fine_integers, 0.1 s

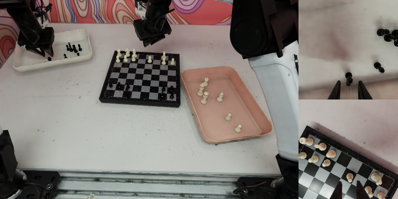R 450 14 95, 38 18 -91, 42 -91 0, 20. L 448 374 47, 25 4 -97, 15 -99 0, 23. Camera -141 -8 483, 66 2 -75, 3 -100 0
44971,1360,9453,-29099,-6442,-6322,1963,44761,37419,4653,-30826,-2382,-3978,2284

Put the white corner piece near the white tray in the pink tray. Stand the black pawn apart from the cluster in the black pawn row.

44450,1704,12181,-29231,-6097,-6443,1901,44280,37030,8013,-30845,-2250,-3996,1776
